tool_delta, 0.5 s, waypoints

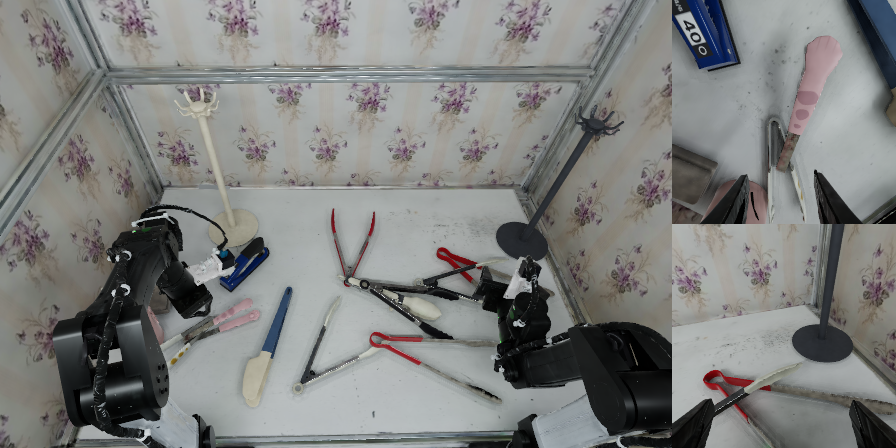R 404 754 479, 24 19 95, 97 5 -26, 93. L -281 763 408, 13 99 10, 67 -1 -75, 48. Camera 875, 1 77 64, 100 -2 0

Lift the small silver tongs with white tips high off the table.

L530481552501500490488
